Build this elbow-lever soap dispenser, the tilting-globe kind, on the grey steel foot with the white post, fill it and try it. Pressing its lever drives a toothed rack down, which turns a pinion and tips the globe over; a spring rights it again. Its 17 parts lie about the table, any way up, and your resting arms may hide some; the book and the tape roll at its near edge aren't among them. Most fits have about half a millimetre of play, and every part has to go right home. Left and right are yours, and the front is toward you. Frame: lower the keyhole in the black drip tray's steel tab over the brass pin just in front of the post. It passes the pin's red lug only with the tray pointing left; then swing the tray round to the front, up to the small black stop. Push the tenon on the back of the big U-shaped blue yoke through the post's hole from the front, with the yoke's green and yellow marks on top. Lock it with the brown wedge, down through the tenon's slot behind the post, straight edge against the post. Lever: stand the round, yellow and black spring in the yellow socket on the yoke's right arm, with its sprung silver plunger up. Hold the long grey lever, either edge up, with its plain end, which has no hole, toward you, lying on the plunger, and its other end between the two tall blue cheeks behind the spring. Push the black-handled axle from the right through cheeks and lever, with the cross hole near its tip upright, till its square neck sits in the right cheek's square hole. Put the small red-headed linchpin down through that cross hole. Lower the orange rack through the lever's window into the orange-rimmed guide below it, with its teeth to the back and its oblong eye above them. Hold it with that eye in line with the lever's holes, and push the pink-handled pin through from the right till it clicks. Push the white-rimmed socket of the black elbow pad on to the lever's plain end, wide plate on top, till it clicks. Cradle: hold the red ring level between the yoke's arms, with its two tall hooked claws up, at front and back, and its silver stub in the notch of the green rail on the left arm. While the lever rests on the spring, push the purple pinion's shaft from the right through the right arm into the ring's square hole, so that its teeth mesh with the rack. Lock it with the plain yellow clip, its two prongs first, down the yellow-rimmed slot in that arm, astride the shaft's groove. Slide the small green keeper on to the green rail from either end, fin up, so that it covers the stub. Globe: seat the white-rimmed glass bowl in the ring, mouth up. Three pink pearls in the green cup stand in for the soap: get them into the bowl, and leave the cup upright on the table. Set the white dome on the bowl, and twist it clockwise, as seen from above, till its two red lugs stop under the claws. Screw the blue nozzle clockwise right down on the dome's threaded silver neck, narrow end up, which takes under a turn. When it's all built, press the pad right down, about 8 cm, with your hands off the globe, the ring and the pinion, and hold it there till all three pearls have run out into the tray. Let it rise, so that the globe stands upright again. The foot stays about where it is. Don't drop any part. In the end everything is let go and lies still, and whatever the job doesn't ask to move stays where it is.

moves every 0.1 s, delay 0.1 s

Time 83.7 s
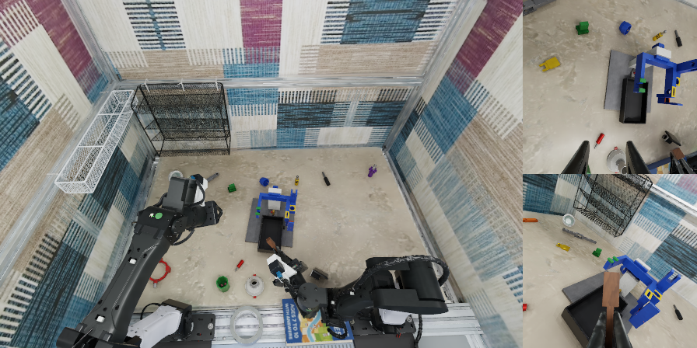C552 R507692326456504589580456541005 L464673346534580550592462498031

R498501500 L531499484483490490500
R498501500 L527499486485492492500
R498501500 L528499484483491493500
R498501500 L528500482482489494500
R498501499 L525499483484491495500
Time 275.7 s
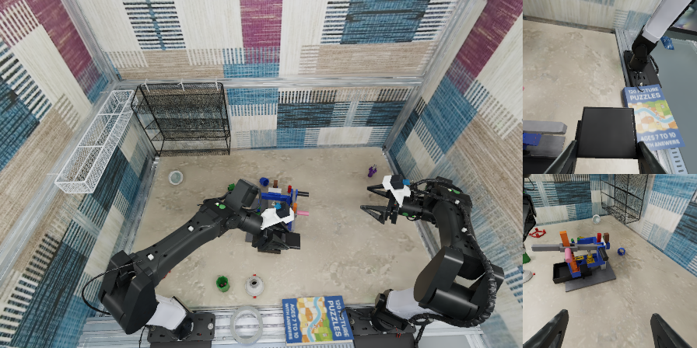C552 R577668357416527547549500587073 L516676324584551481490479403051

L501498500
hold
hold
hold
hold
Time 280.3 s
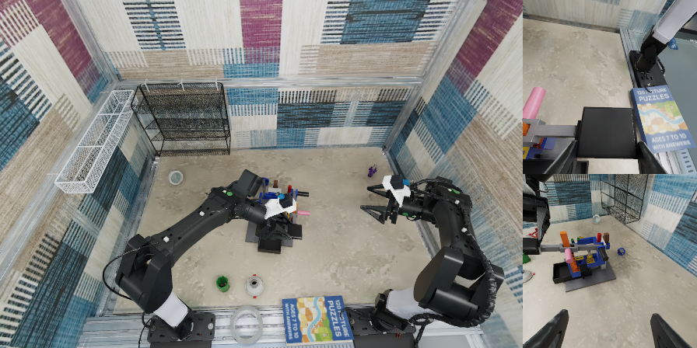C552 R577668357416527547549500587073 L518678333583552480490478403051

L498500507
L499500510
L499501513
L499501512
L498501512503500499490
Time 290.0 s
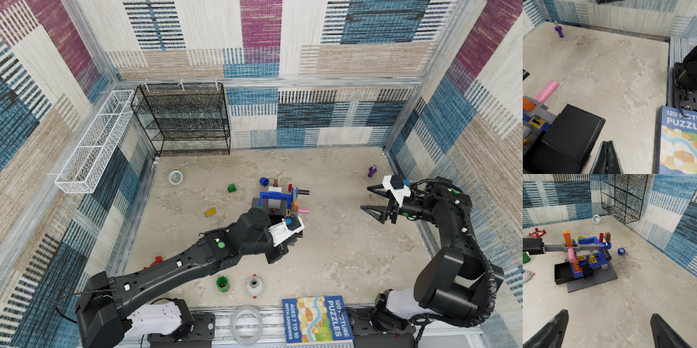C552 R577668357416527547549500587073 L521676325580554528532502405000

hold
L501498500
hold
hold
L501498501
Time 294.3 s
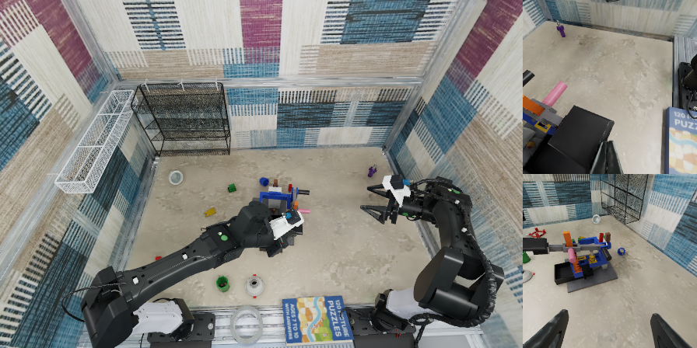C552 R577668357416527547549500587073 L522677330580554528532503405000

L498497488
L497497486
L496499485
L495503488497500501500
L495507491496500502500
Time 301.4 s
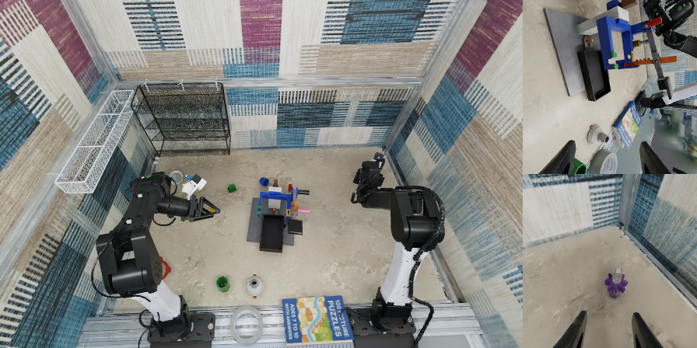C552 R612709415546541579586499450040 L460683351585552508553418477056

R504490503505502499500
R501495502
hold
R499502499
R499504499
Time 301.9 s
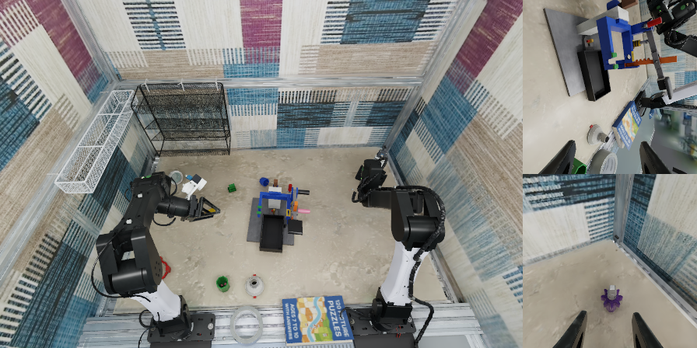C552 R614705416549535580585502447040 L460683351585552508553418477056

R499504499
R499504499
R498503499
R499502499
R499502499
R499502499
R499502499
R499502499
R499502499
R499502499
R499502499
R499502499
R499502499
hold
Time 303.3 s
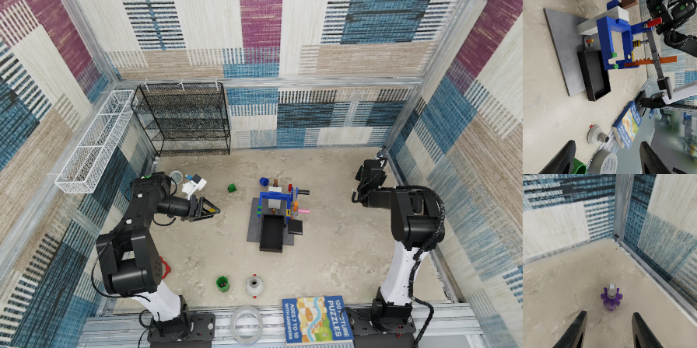C552 R614706416549536579585502447040 L460683351585552508553418477056

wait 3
R504503505
R508506511499499500500
R512509516499498501500
R513507519
R509502516502498500500
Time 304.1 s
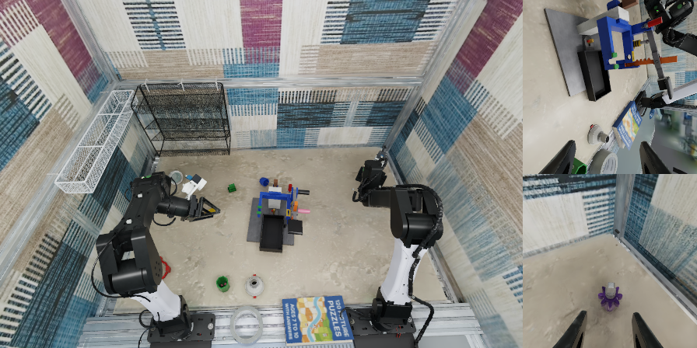C552 R616709418548538579585501448040 L460683351585552508553418477056

R503498512502498500500
R501495508502498500500
R502493512503499500500
R504494514503499500500
R506495515503500499500
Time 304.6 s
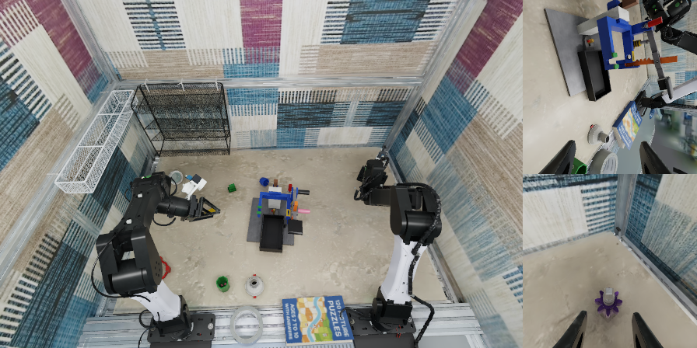C552 R617711420546539579586501449040 L460683351585552508553418477056

R506497511
R506498510
R506496511
R506496514503500500500
R506496513503500500500
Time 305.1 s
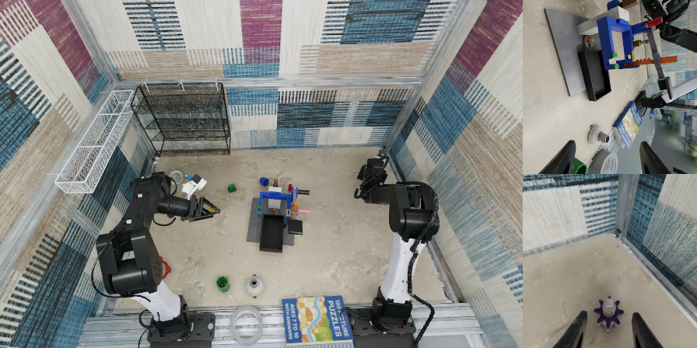C552 R619713423546539580586500450040 L460683351585552508553418477056

R504496510
R503495507
R502493507
R503493507
R502495505
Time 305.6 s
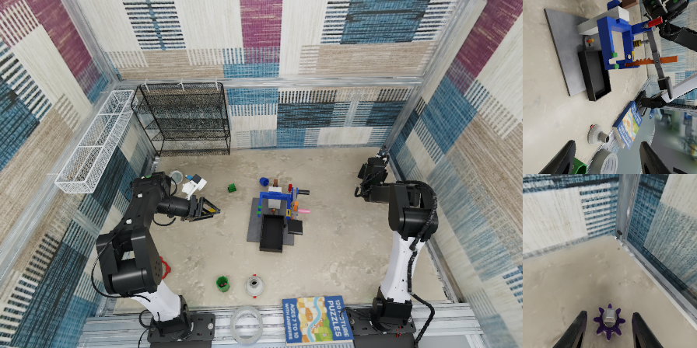C552 R620713425546538580586501450040 L460683351585552508553418477056

R502498502
hold
hold
hold
hold
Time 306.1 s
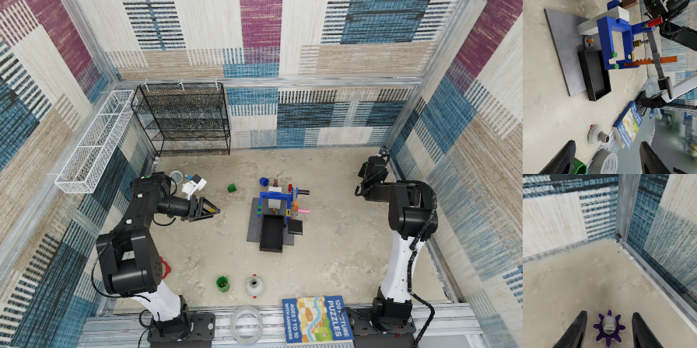C552 R620712425546538580586501450040 L460683351585552508553418477056

R500498501501500500461
R500498501501500500461
R500498501501500500483
R500498501501500500489
R500498501501500500489
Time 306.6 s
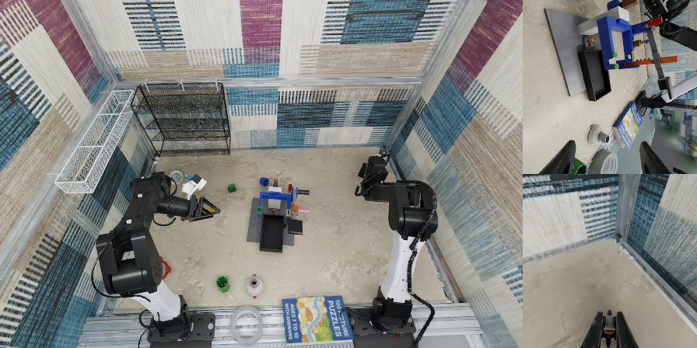C552 R620712425546538580586501450012 L460683351585552508553418477056

R500498501501500500489
hold
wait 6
R500500500500500500514
R500500500500500500508
R500500500500500500506
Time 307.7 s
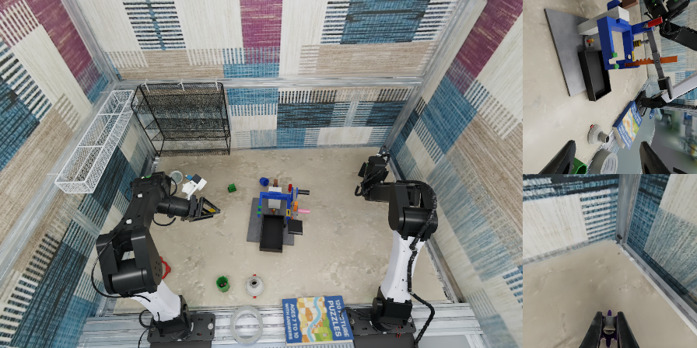C552 R620712426546537581586502450017 L460683351585552508553418477056

hold
hold
R500502499
R500502499
R500502499
R500502499
R499500499
R499499499
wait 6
R500499499499500500481
R500499499499500500481
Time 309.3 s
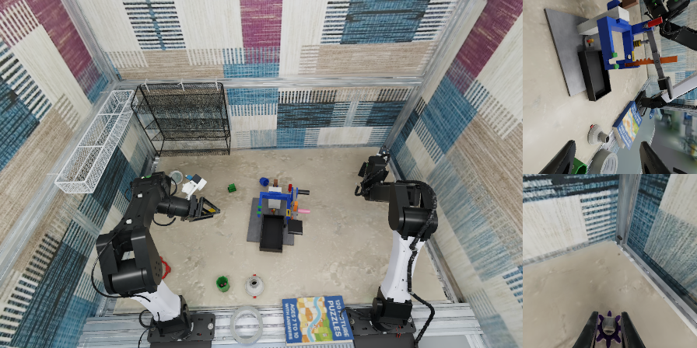C552 R620711426546537581586502450016 L460683351585553508553418477056

R500498499499500500489
R499498499499500500489
R500499499499500500489
hold
hold
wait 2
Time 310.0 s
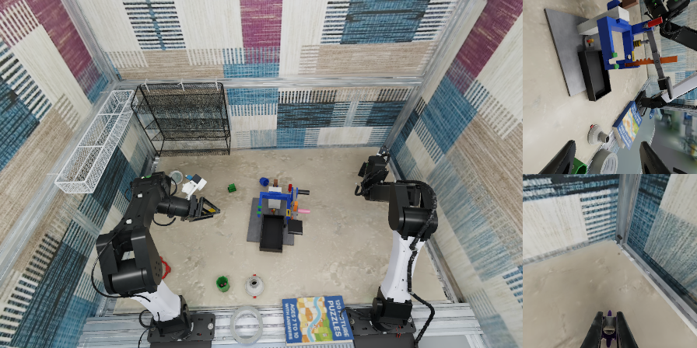C552 R620712426546537580586502450012 L460683351585553508553418477056

hold
hold
hold
hold
R500490501
R500482501
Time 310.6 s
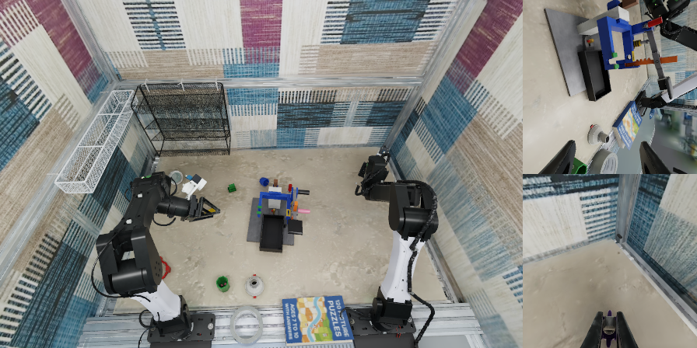C552 R620712425546538580586501450012 L460683351585553508553418477056

R496472504501499501490
R492462509502498501490
R476453521503493504490
R460450529502488507490
R449458528501485508490
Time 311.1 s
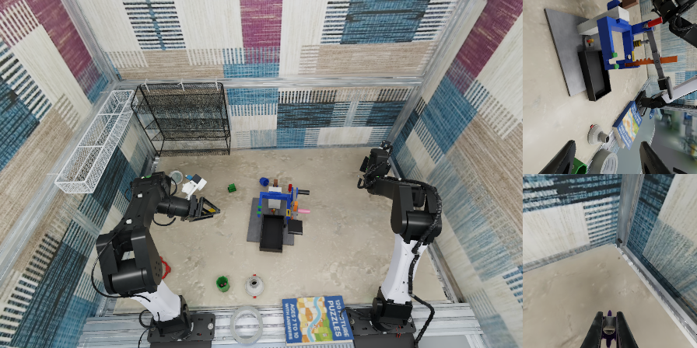C552 R618703428544541580587501452012 L460683351585553508553418477056

R446469522499485509490
R451478516497487509490
R468486510498491508490
R468484509498492508490
R464485508498491508490
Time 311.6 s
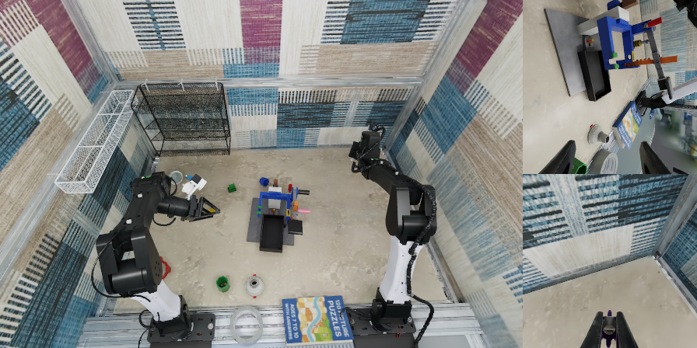C552 R601692435526547584594507467012 L460683351585553508553418477056

R456478511498489509490
R462482510500491507490
R462485507499491507490
R462491504497491508490
R456486504496489509490
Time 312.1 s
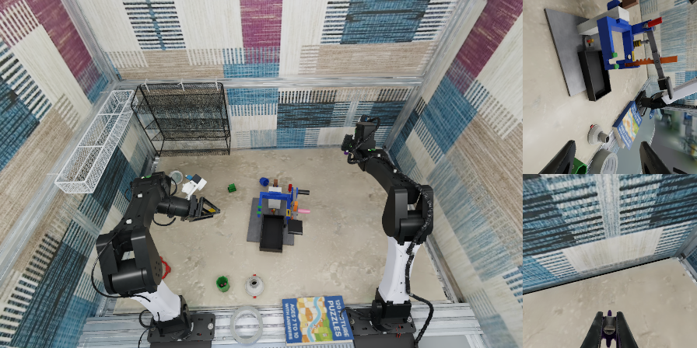C552 R589684437513552584596513477012 L460683351585553508553418477056

R464488506498491508490
R462492503497491508490
R460499500495491508490
R455497499494489508490
R462499501496491507490
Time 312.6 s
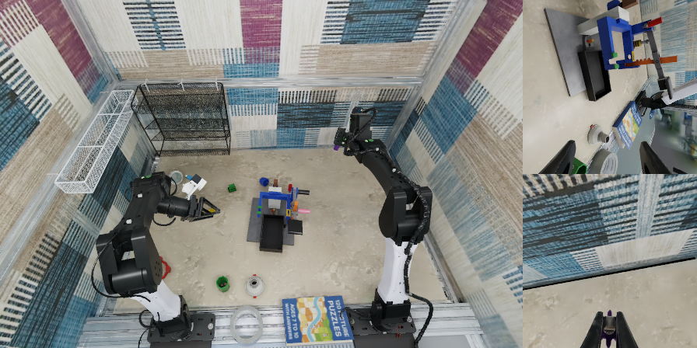C552 R577676437501554584597519486012 L460683351585553508553418477056

R461502499494491507490
R460508496492491508490
R454505494492490509490
R462507496494491507490
R461508494493491507490
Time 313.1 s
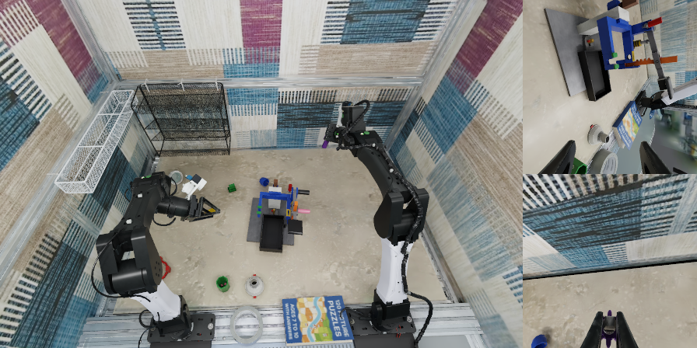C552 R563670434488558581597526496012 L460683351585553508553418477056

R460509492492491508490
R454507489491489509490
R462509493493491507490
R460511490492491507490
R460514488491491508490
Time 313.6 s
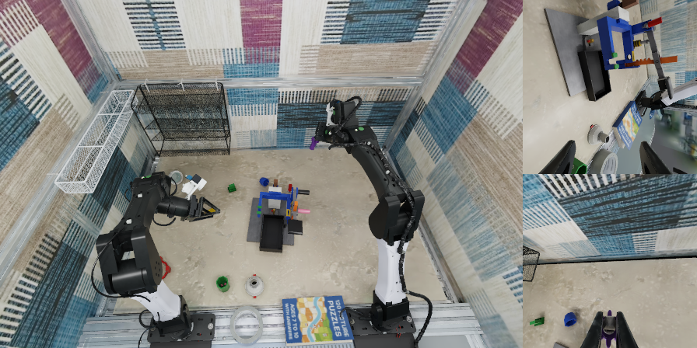C552 R550666429474562574594533505012 L460683351585553508553418477056

R454513485490489509490
R462512490492491507490
R461512488492491507490
R460515486491491508490
R455516482490489508490
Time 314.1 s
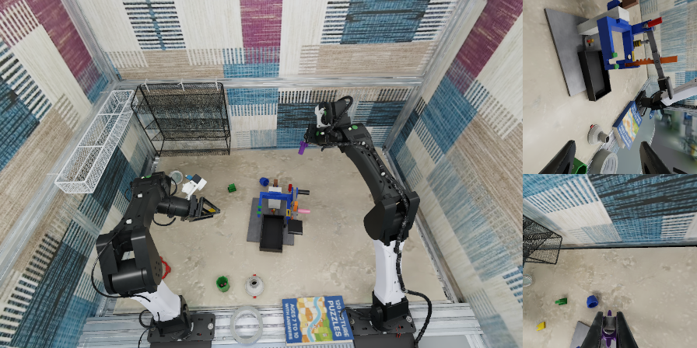C552 R537665422462566565591540512012 L460683351585553508553418477056

R462514487492491507490
R461514486492490507490
R460516484491490508490
R458517482490490508490
R453519478488489508490
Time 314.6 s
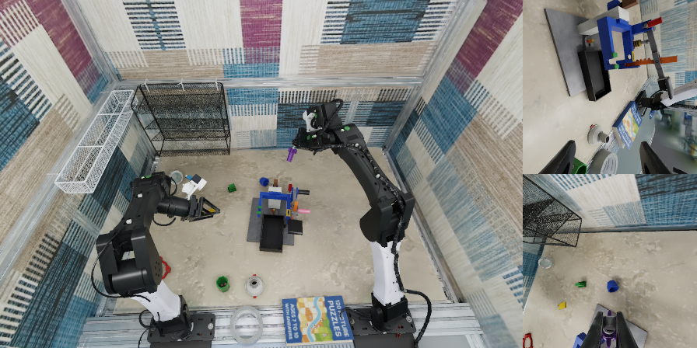C552 R526666415452567556587547518012 L460683351585553508553418477056

R452520476488488508490
R460520481489490507490
R462522480489490507490
R461524478488490507490
R465524481489491506490
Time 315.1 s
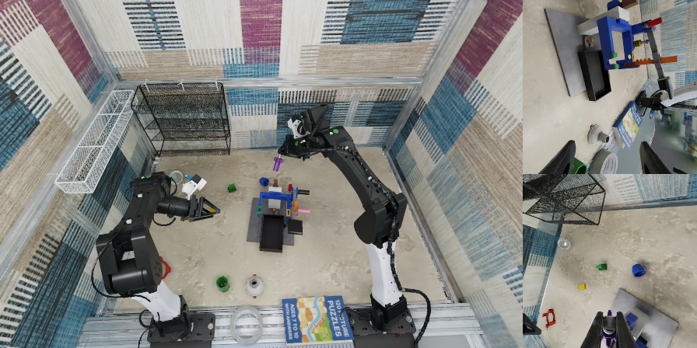C552 R513668405441569543581555522012 L460683351585553508553418477056

R462529477487490506490
R461534475486490506490
R467534479487491505490
R465534477486491505490
R463530475487490506490
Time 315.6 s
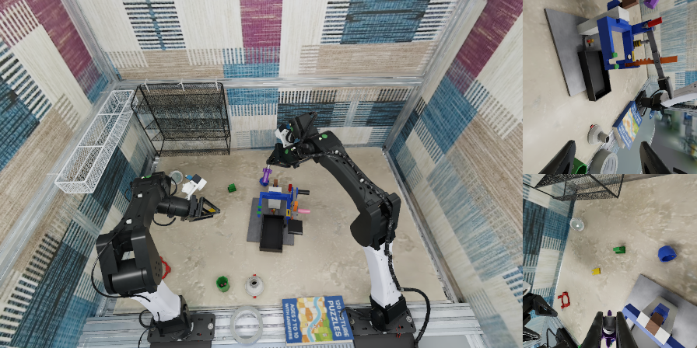C552 R503672396434569529575562524012 L460683351585553508553418477056

R468528479488492505490
R466531475487491505490
R465531473487490506490
R469529476488491505490
R467528473488491506490
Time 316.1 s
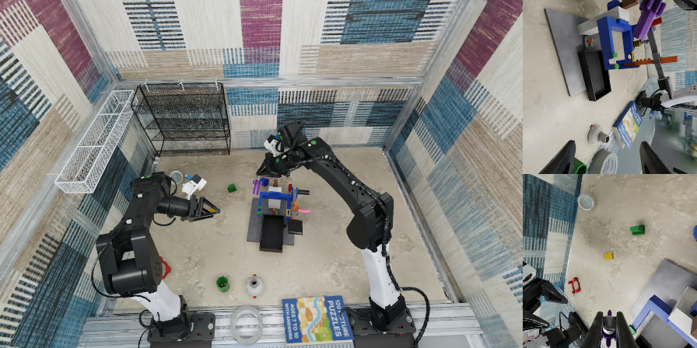C552 R493677386429569515570567523012 L460683351585553508553418477056

R466526470487490506490
R470525474488491505490
R468522470488491505490
R468524467486490505490
R468527465485490505490
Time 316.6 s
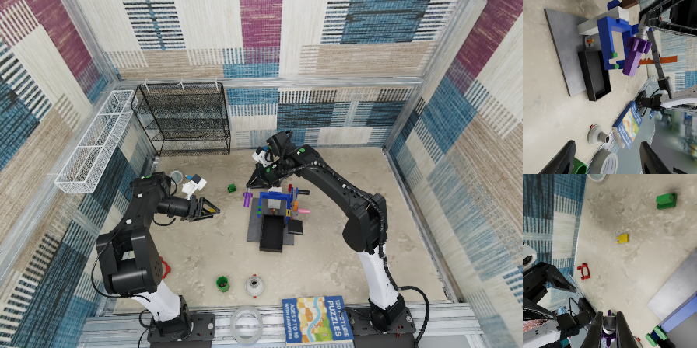C552 R484681375425567500565573522012 L460683351585553508553418477056

R467525465485490504490
R469523469486492503490
R472520474487493503490
R476516478489494503490
R480513484491495503490
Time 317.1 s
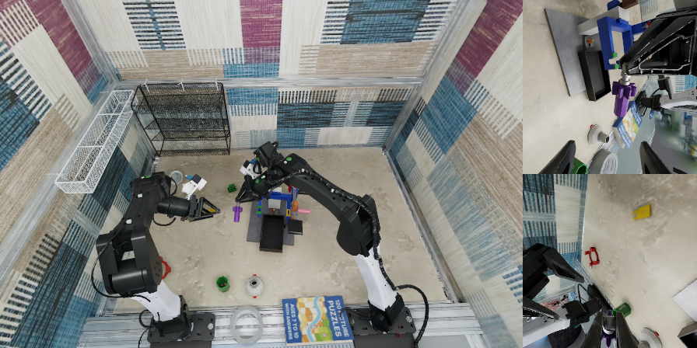C552 R475685365425564486562576518012 L460683351585553508553418477056

R476505489493496503490
R471499491495497503490
R475501492495497502490
R484508491494497500490
R492515493493498499490
